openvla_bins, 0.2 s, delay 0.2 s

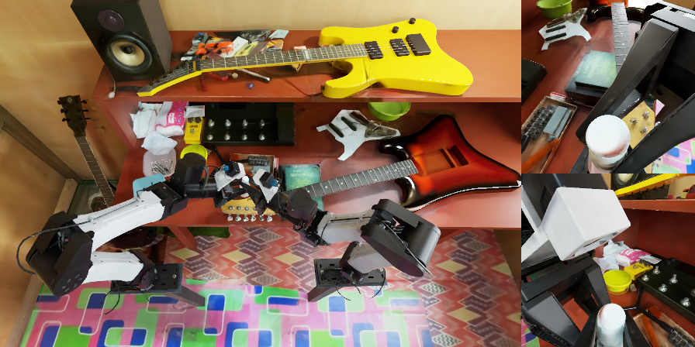R -42 24 837, -82 -50 30, 58 -72 38, 21. L -52 39 867, 85 -1 53, 27 86 -43, 28. Camera 931, -1 -47 -88

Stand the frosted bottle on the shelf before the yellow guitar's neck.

128 127 129 128 128 128 48 128 127 128 128 128 128 0
